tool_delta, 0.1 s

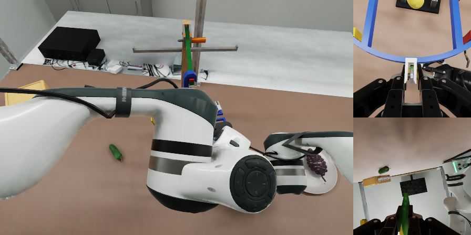R 71 698 225, -99 15 5, -7 -18 -98, 14. L 65 553 224, -9 89 45, 98 0 20, 18. Camera 839, 0 82 57, 100 0 0

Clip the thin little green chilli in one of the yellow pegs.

R495502498500500501486 L500500500500500500482
